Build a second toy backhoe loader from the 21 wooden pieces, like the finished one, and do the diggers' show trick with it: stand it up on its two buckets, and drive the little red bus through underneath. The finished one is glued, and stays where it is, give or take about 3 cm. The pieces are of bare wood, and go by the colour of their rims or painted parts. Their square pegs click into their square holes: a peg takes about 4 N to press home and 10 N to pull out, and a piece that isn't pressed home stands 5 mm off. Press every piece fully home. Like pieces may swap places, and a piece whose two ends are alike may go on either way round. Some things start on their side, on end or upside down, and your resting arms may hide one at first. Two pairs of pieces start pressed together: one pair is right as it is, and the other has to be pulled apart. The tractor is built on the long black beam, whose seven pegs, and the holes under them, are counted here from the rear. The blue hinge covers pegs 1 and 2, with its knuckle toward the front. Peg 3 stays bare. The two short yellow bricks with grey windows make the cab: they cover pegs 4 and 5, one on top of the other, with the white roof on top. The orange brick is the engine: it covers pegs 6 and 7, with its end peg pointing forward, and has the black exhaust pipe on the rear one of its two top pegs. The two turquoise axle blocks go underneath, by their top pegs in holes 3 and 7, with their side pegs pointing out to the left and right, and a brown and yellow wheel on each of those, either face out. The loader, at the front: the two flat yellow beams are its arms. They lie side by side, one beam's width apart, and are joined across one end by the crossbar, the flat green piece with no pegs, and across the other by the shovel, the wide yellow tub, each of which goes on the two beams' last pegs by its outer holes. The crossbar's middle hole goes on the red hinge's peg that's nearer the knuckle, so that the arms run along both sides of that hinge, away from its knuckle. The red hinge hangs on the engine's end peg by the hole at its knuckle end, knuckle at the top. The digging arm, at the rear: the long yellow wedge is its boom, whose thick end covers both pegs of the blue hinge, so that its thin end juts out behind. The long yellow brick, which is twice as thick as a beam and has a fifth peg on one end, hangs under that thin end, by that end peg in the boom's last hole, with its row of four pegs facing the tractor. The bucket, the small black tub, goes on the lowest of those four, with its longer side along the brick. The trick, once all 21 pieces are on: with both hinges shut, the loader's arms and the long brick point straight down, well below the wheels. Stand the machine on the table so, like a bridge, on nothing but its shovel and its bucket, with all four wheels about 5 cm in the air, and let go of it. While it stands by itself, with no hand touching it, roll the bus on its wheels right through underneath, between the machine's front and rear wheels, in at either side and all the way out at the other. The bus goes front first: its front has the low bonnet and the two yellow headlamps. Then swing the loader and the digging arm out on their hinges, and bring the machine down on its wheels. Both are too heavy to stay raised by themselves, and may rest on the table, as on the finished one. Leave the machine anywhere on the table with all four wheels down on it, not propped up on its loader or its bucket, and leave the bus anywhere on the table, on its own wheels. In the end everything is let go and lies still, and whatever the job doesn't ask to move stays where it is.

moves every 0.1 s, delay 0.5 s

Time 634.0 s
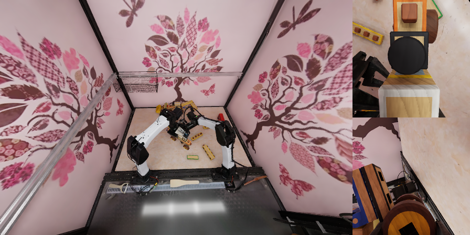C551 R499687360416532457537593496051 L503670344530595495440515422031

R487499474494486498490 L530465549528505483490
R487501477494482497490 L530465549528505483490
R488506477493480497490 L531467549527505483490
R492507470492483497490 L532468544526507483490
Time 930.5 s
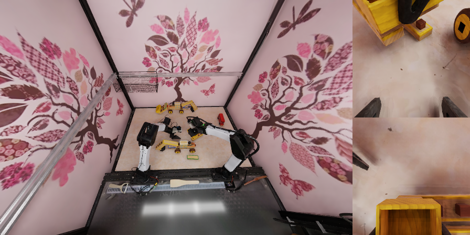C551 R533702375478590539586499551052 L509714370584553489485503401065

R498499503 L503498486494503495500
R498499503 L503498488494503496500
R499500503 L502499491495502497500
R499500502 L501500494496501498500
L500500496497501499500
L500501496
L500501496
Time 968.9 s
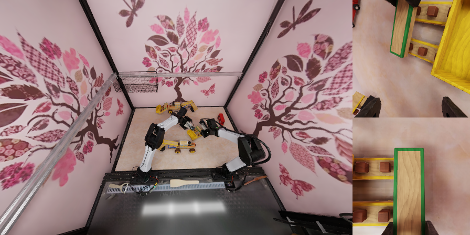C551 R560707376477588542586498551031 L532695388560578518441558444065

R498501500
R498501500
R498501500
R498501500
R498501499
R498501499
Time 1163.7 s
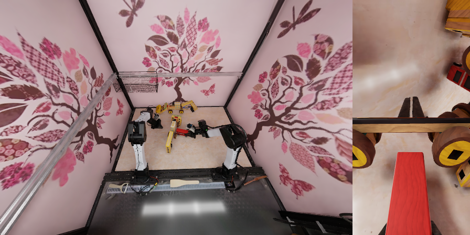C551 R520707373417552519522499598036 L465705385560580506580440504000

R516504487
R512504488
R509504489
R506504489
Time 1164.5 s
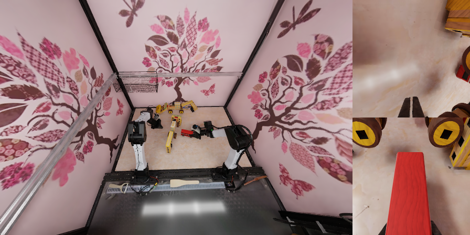C551 R531707371416552519521499598036 L465705385560580506580440504000

R506504490
R505504490
R502504492497500499490
R500504494497500499490
R500504495497500499490
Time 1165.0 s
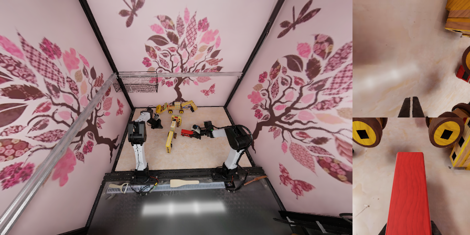C551 R531707370417552519521498598036 L465705385560580506580440504000

R500504495
R500504495
R500504495
R500504495497500499490
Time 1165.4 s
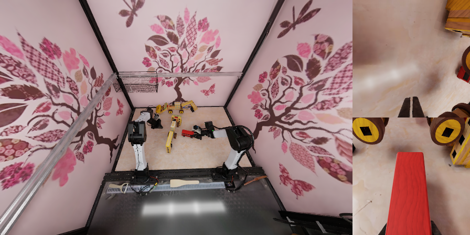C551 R532707369417552519521497598036 L465705385560580506580440504000

R500504495497500499490
R500504495
R500504495
R500504495
R500504496
R500504496
R500504496
R500504496497500500534 L504491499500502501540
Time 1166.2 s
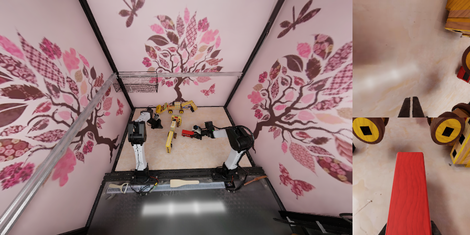C551 R532707369417553519521497598036 L465705385560580506580440504000

R500504496497500500534 L508482499501503503540
R499503496498500500530 L513462498502504506540
R498500499 L516443500504504509529
R503494500 L522425498510505511522
R508489500 L524413494514505513508
R515482499 L525409489521504513500
R520476498 L526410487527503514500
R522474495 L530421482527502517500
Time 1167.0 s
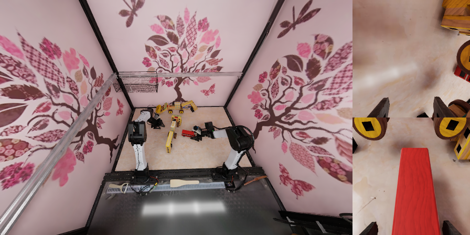C551 R533708368418554518521500598069 L467699385558582504582442503060

R520473493500498502500 L534428482527500521500
R515477493500497502500 L533458479519500528500
R510479495500497503500 L527485475510498533500
R504483499501496503500 L512509480503496530500
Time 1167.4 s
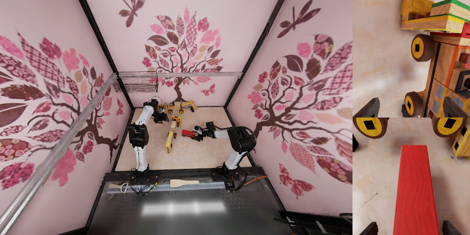C551 R536706367419555519523500597069 L476679384551585512586450490068

R500486501502497503500 L500522490500494525500
R497487504503497503500 L493525499501494517500
R497487505503498504500 L490520505503494512500
R497486506503498504500 L494509506504496507500
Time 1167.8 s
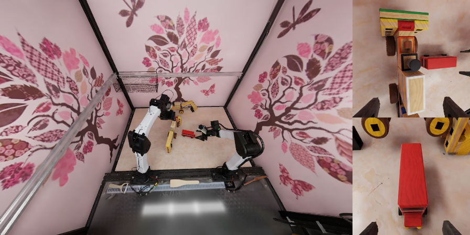C551 R544701365419556519524501597069 L493661374532591527593475473068

R496486506503498504500 L499498508506498503500
R497486507504499504500 L502493508507499501500
R497486508504499504500 L502494508507499501500
R497486508504499504500 L502494507506499501500
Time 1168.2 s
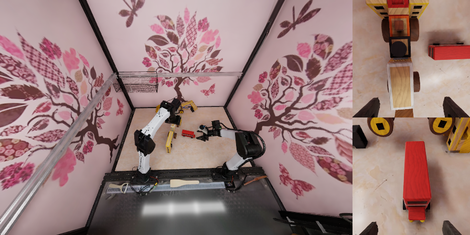C551 R545701364420557517522502597069 L494670369513597522597493475068

R497486508504499504500 L502494506506499501500
R497486508504499504500 L502494506506499501500
R497486508504499504500 L502493506506499501500
R497487507504499503500 L502494505505499501500
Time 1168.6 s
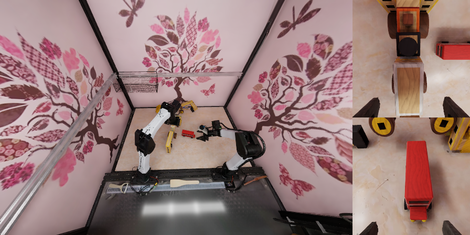C551 R545701364419557517522502597069 L493671370511597522597495476068

R498490506503499502500 L502494505505499501500
R499495503 L502494505505500501500
R499497502 L502493505505500501500
L502494505505500501500
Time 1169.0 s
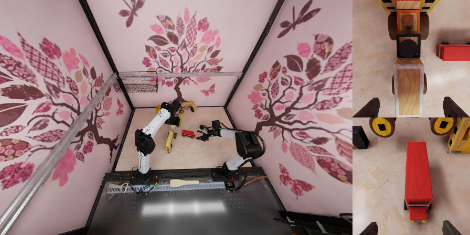C551 R545700364419556517522502598069 L493671370511597523597495476068

L502493505505500501500
L502494505505500501500
L501498509505499501500
L500503513505499501500
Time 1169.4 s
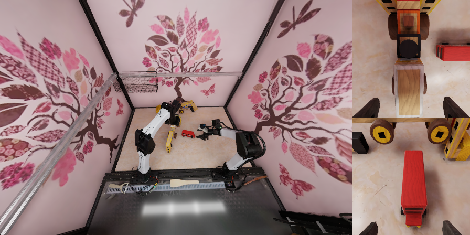C551 R544697365418554518521500598069 L493671370511597523597495477068

L501512518505499501500
L502520523505499501500
L504524523505499501500
L503523523506499501500
L503516520507500500500
L503509517507500500500
L502504516507500500500
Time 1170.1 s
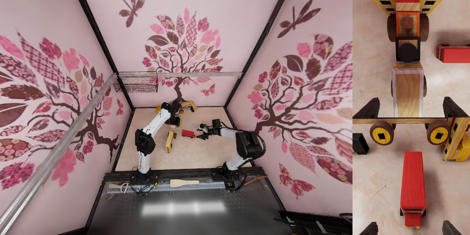C551 R544697366417554518521500598069 L494674371511597523597495477068

L501503514506500501500
L500502512505500501500
L499501511505500501500
L499499510505500501500
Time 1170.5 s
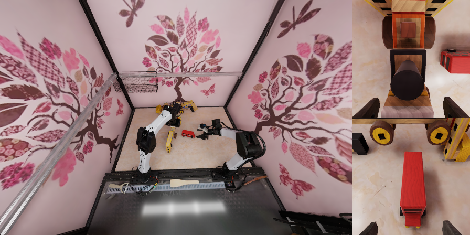C551 R544697366417554518521500598069 L494682374510597522597495478068

L499498509505500502500
L499497509505500501500
L499497508505500502500
L499497508504500502500
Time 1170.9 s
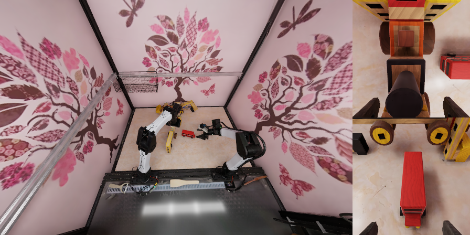C551 R544697366417554518521500598069 L495683375511597524597494478068

L499497508504500502500
L499497508504500502500
L499496508505500501500
L499495508505500501500
L499495508505500501500
L499495508505500501500
L499495508505500501500
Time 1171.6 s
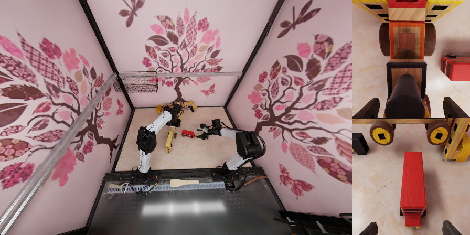C551 R544697366417554518521500598069 L495684376511597523597495478068

L499495508505500501500
L499495508505500501500
L499495508505500501500
L499495507504500502500
L498495505503500501500
L499496503
L500496502
L500496502
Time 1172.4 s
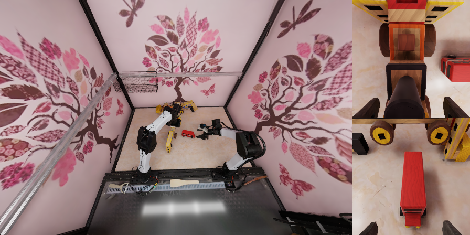C551 R544697366417554518521500598069 L495684376511596524597495478068

L500496502
L500496502
L500496502
L500496502
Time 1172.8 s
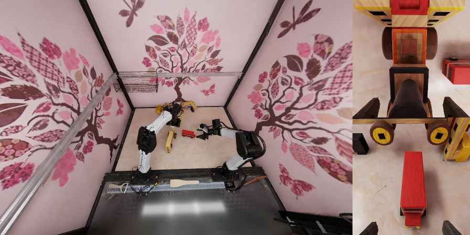C551 R544697366417554518521500598069 L495684377510596526597496477068

L500496502
L500496502
L500496502
L500496502502500500460
L500497502501500500460
L501497501501500500460
L501497501501500500470
L501497501501500500470
L501497501501500500470
L500497501
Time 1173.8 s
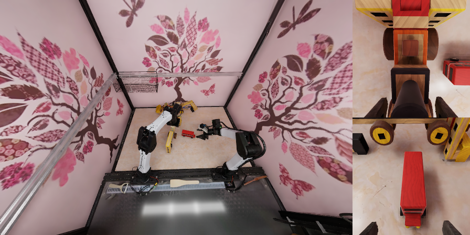C551 R544697366417554518521500598069 L495684377509596526597497477041

L500497501
L501497501
L501497501
L500497501
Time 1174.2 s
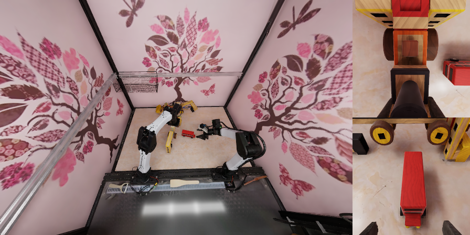C551 R544697366417554518521500598069 L495684377509596526597497477031

L500497501
L500497501
L501497501
L501497501
L501497501
L501497501
L500497501
L500497501
L501499504502500500490
L502501507
L504502513505500499490
L505503519508500498490
L507505525510500498490
L508507530512500497490
L508509531513500497490
L508510531513500497490
L507511530513500497490
L507512528511500497490
L506512523509500497490
L505511520507500498490
